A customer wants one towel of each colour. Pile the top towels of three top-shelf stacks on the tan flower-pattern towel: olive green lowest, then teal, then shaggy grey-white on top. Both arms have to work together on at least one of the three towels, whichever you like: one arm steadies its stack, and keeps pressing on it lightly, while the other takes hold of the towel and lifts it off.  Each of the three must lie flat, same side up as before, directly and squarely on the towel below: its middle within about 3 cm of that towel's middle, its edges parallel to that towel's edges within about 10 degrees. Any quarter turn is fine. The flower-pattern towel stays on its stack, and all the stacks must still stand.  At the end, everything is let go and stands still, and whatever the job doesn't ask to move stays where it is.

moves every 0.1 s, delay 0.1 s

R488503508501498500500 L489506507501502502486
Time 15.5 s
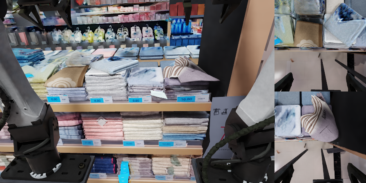C527 R552513381507588548600497491093 L437512391505587549600498493094

R476506517502496500500 L477511514503503505486
R466508525503494501500 L468516521504505507492
R474507523503497500500 L476511519505505505500
R476506524504498500494 L477509523506507505485
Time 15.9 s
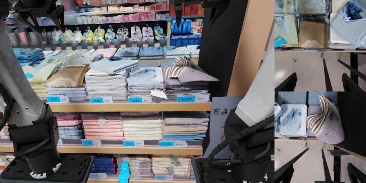C527 R545516385503588548600498497093 L430516393501587548600503493080

R473504525506498500494 L475508524508508506485
R467505529506496501500 L468512527508509507492
R475504524505498501500 L477510522506508506500
R475503526506498501500 L477508524507508506485
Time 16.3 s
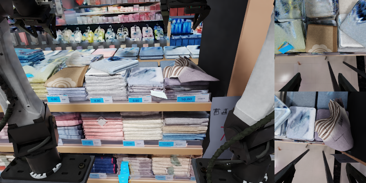C527 R536519391500587549600498503088 L421521398498586552599508490066

R472500527507497501500 L475508525508509507485
R465501531507496501500 L468511526508508507492
R473499526506497501500 L476509522506507505500
R473499526507498501493 L476508523507508506485
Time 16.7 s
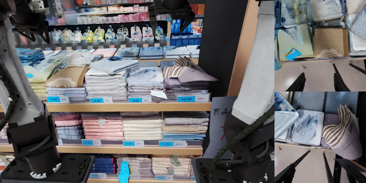C527 R527522398497586550600498508088 L413525404496583555598514485052

R471497526508497501493 L474508524508508507485
R463498530508495502500 L468512526508508507492
R472498526507497502500 L475510521506507506500
R472500526506497501500 L475509523507507506485
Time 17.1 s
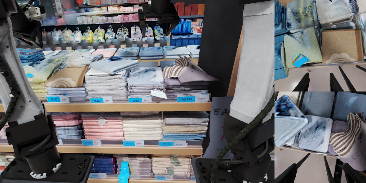C527 R518524405494585553599499513082 L404530410494581559596521481037

R470499527507496501500 L474508523508508507485
R462499531508494502500 L468510526508508507492
R471500524506496501500 L475510521506507505500
R471500524506495501494 L476510522506507506486
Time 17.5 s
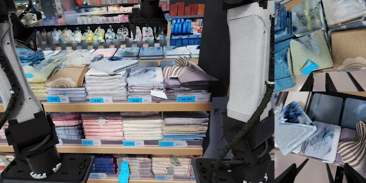C527 R509526412491583555599500517082 L395534416492578562594527478023

R468499526507494501494 L474507523508508507486
R461499530508493501500 L468508526509508508493
R469501523506494501500 L474506521507506506500
R469502523505494501500 L479507519507506506493
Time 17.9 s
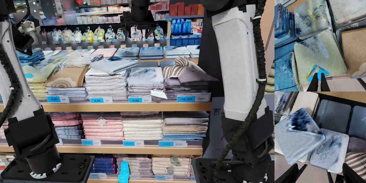C527 R500528419487581557597500522077 L387540421491576564591532474008

R468501524505494501500 L483505519508506506493
R460500529506493502500 L481510519508506506500
R467503520505494501500 L485511514506505504500
R467506519504493501493 L491519510504504502500
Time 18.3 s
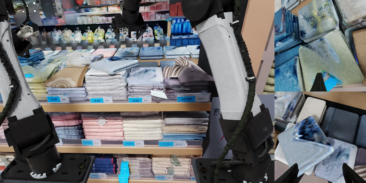C527 R491530427484579560596500527077 L382544426490572568588539472000

R466505520504493501493 L496522508504504502500
R460503527505492501500 L498526507504504502500
R469506517503493500500 L498520507504503501500
R473518512501493499500 L497520507504503501500
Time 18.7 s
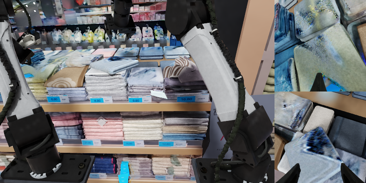C527 R481530435479575563595500532071 L381552426490572569587540471000

R476526510501493498500 L497519507505502502500
R478520511502494499500 L498517506504502501500
R481527510503494500500 L498519505503502500500
R485528507503495501500 L497515506503502500500
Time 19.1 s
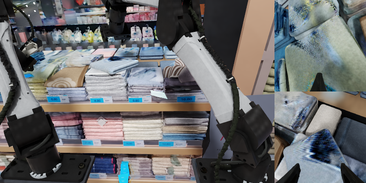C527 R476538438478576561593498537071 L381558427490571570586541471000

R489525506504496502500 L498514505503502500500
R490509506506496504500 L500513503
R489492507509497506500 L501513501
R492494505507497505500 L502513499
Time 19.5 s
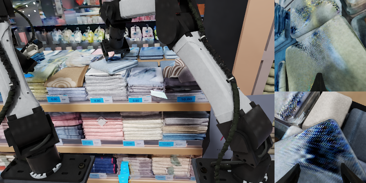C527 R474552439478578558592497539070 L380559429489568572585544472000

R494496504506498504500 L502513498499501498500
R495499502504498503500 L502513498498501497500
R496502501503498502500 L502513497498501497500
R497505499 L503512496497501497500
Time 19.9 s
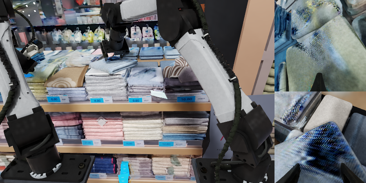C527 R473552440475574562592498540070 L379559429489567574585545472000

R498508498 L503512496497500497500
R499511497 L503511495496500498500
R499512497 L503511495496500498500
R500512496 L503511495496500498500
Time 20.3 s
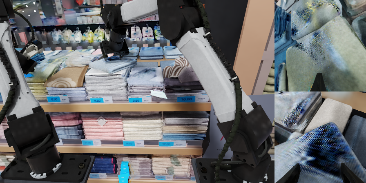C527 R472552441473572564592499540070 L379560429490566574585545472000

R501512495497499498500 L503510495496500498500
R501512495497499498500 L503510496497499498500
R501512494497499497500 L502509496497499498500
R501512495497499497500 L502509496497499498500
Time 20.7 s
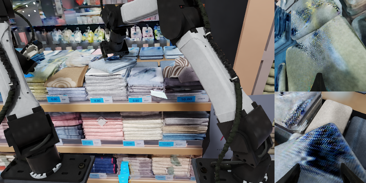C527 R472552441473571565592499540070 L379560430490566574584545472000

R501512495497499497500 L502508496497499498500
R501512495497499497500 L502508496497499498500
R502511495497499498500 L502508496497499498500
R502511495497499498500 L502508496497499498500
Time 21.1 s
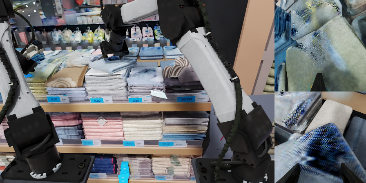C527 R472553441473571565592499540070 L379560430490566574584545472000

R502510495497499497500 L502508496497499498500
R502510495496499497500 L502508496497499498500
R501510495496499498500 L502508496497500498500
R501509496497499498500 L502508496497500498500
R501508496497500498500 L502508496497499498500
R501508496497500498500 L502507496497499498500
R501508496497500498500 L502507496497499498500
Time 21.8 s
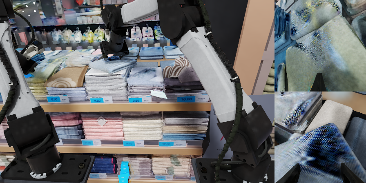C527 R472553441472571565592499540070 L379560430490566574585545471000

R501508497497500498500 L502507496497499498500
R501508497 L502507496497499498500
R500508498 L502507496497499498500
R500508499 L502507496497499498500
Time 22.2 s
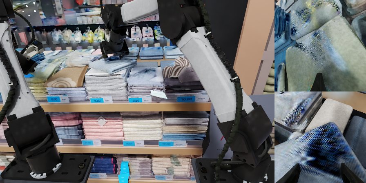C527 R472553441473572564591498540070 L379560430490566574585545471000

R500508499 L502507496497499498500
R500507499 L502507496497499498500
R500507499 L502507496497499498500
R500507499 L502507496497499498500
R500507499 L502507496497499498500
R500507499 L502507496497499498500
R500507499 L502507496497499498500
R500507499 L502507496497499498500
R500507499 L502507496497499498500
R500507499 L502507496497499498500
R499507495499495499500 L501507490497499498500
R498507492499491499500 L501507483497499498500
R497506488499487500500 L500507477497500498500
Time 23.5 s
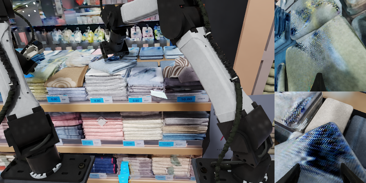C527 R472553441473572564591498542070 L379560429490566575585545471000

R497505485498484500500 L500506472496499498500
R497505483498483500500 L499504468496499498500
R497505482498482499500 L499503468496498499500
R497505481498482499500 L499503472495498499500
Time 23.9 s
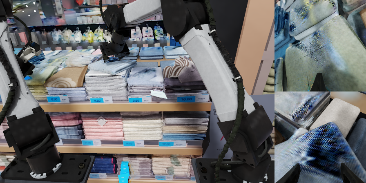C527 R471553438465571561586498552070 L379561425492565576585545471000

R496505481497481499500 L499502478495498499500
R497505481497482499500 L500502483495498499500
R497505480497482499500 L500502485496498499500
R498504479497482499500 L500499486496497499500
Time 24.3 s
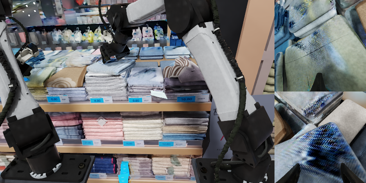C527 R470553436457571555577497564070 L379561421492565575584545470000

R499504479497482499500 L500496487496497499500
R499504479497482499500 L500491487496497499500
R500504478497482499500 L500486488496497499500
R500504478497483499500 L499475489496497499500
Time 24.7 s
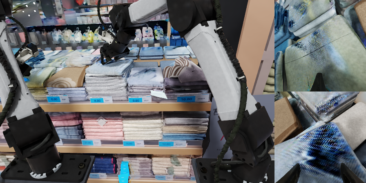C527 R468554433448571547565497576070 L379561421493566575585544470000

R501504478497483499500 L498465491497497500500
R502504479497485498500 L498452493499498502500
R503504481498487498500 L496439496502498504500
R504504485498491498500 L495440499505499506500
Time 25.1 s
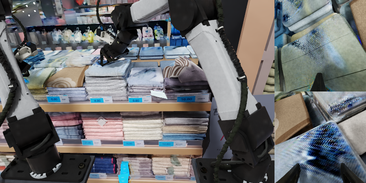C527 R467554429441571538552497586070 L381561416497575566588533467000

R505504488497495498500 L491441505509499509500
R506501491497498498500 L490445508511500510500
R506499492497499498500 L488447510512500511500
R506493493497500498500 L486445512514500513500
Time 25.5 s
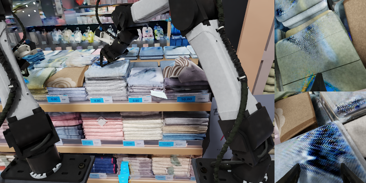C527 R466554427439571535547497588070 L382560414499578562590528466000

R506488494498501498500 L485445514514500513500
R506478496 L487449513514500512500
R504471499 L490460511511500510500
R503469502 L494478507507500506500
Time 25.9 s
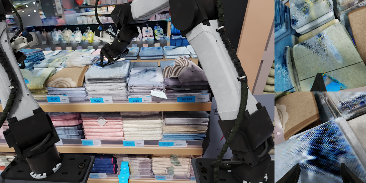C527 R467553424441575530546500589070 L380549416493572569587538469000

R500465507504502503500 L498494503503500502500
R498460512507502505500 L499502502
R496457515509502506500 L501504501
R495455516511503507500 L501505500
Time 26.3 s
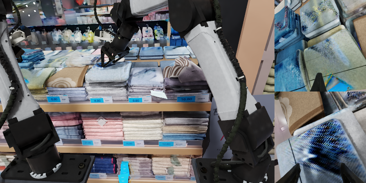C527 R469553421446581523546505589070 L378545418490568572585543471000

R494452518512503508500 L501505499
R492450520514503509500 L502505499
R491447522515502510500 L502505499
R490445523516502511500 L502505499
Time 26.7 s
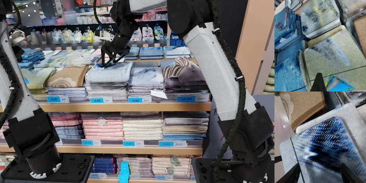C527 R470552419448583520546508588070 L378545418490568573585544471000

R489445525517503511500 L502505499
R489446526518503512500 L502505499
R489448526518503512500 L502505499
R488448527518502512500 L501504499
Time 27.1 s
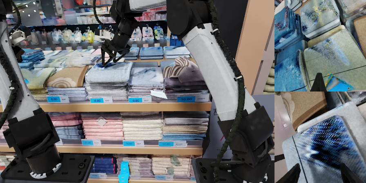C527 R471552418449584519546508588070 L378545418490568572585543471000

R488448527519502512500 L501503500
R488448527519503513500 L501502500
R489452525518502512500 L500503500
R490456523517502511500 L500502500
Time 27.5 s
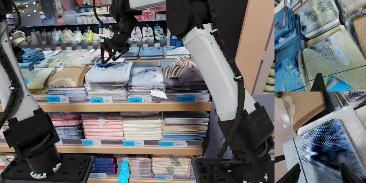C527 R470550420447582521546507588070 L378545418490568572586543471000

R492459520515502510500 L500502500
R493464517513502508500 L500502500
R494475514510501506500
R495488510506501504500
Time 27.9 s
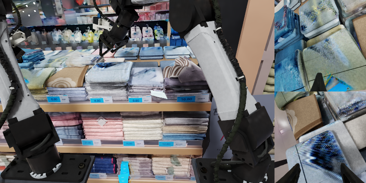C527 R468540423442576529547501588070 L378546418491569572586543471000

R497500506
R498505503
R500507500
R501508499
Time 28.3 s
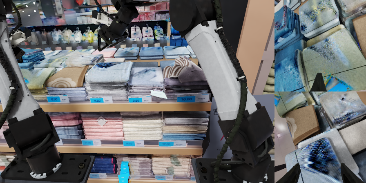C527 R467537425440573534547498588070 L378546418491569572586542471000

R501509499
R501507498
R501506499
R500505499
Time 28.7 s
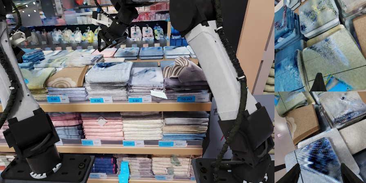C527 R467538425440573533547498588070 L378546418491569572586542471000

R500504499
R500503499
R500503500
R500503500
R500503500
R500503500
R500503500
R500503500
R500503500
R500502500
R500502500
R500502500
hold
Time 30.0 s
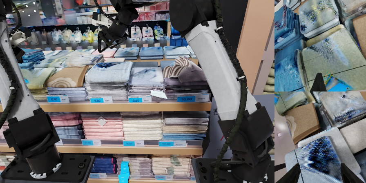C527 R467538425441573533547499588070 L379546418491569572586542471000

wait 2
R507492502500503500488 L500498490503504507514
R514483503500505500488 L500497480507508513513
R528483507501513500464 L500493472510511519523
R540482511502520501470 L499479473514514526513
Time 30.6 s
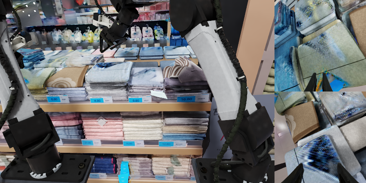C527 R469539425442575533549500587053 L379551413492569572585543469016

R533483508503517502483 L498470488514512523507
R534474511506519503470 L498471489514513525514
R534469514509521505470 L499475486514514525514
R528472510508517504488 L500481486511511520508
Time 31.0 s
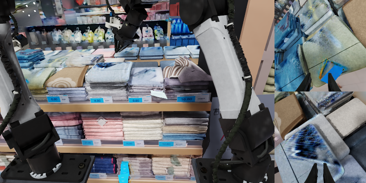C527 R482541427452577541566501575000 L378548405488559580572561466039

R516473507508511504500 L500479484512512522513
R506473508508506504500 L501476484513514525513
R503477504507503503500 L502484480514515527518
R502479501506502503500 L503489482515516529511
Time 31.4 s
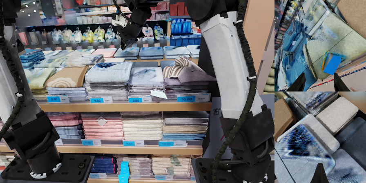C527 R486539429455576547572500569000 L378547399487551585560572467054

R502479500505501502500 L505501492515518530506
R502480500505501502500 L505510499515518531500
R501485501504500502500 L504515505515517531500
R500491501 L501516506514514529500
